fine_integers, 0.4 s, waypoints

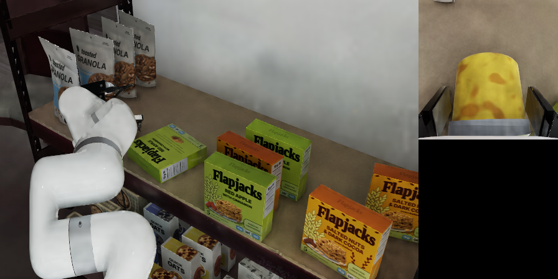R 516 526 33, 66 27 -70, 58 -77 25, 83. Camera -213 -326 744, 66 50 -56, 60 -80 0
51625,52594,3347,-26811,-10566,-12187,8312

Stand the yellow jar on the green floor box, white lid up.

51668,52556,3475,-26814,-10557,-12201,8862
